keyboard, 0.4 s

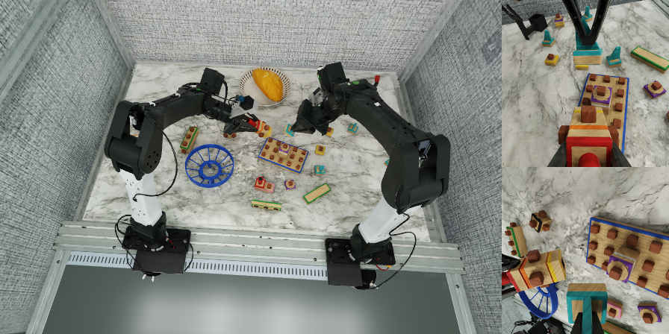R 140 701 501, -53 83 17, 79 56 -26, 5. L 14 720 524, 88 46 -10, -17 12 -98, 31. Camera 865, 0 89 46, 100 0 0

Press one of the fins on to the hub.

R> a16 f11 w3 q1 x5 L> x31
